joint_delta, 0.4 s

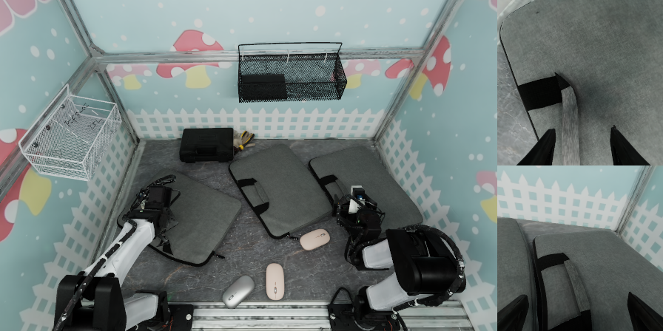R joints -1 89 10 68 6 -7, 357 -328 102, 97 -11 -19, -9 -98 15, 92. L joints -4 70 41 -37 -18 -36, 268 341 75, 39 28 -88, 60 -80 1, 53. Camera -124 36 886, 63 0 -78, 0 -100 0

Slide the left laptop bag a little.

L533522548401535474493
